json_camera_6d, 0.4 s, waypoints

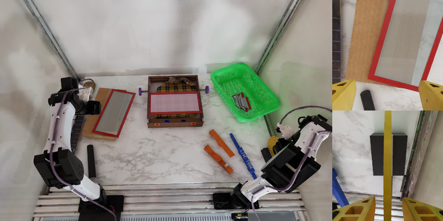R 535 188 884, 0 54 84, 99 -12 8, 27. L -356 -2 919, 4 14 99, 100 -6 -4, 60. Camera 986, -1 -52 -85
{"right": {"position": [0.535, 0.188, 0.884], "rotation": [-0.144, -0.835, 0.532, 0.990, -0.123, 0.075], "gripper": 0.027}, "left": {"position": [-0.356, -0.002, 0.919], "rotation": [-0.059, -0.988, 0.141, 0.997, -0.065, -0.036], "gripper": 0.060}}

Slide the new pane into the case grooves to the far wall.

{"right": {"position": [0.533, 0.189, 0.880], "rotation": [-0.144, -0.832, 0.536, 0.990, -0.120, 0.080], "gripper": 0.036}, "left": {"position": [-0.375, 0.040, 0.859], "rotation": [-0.133, -0.979, 0.154, 0.991, -0.126, 0.052], "gripper": 0.060}}
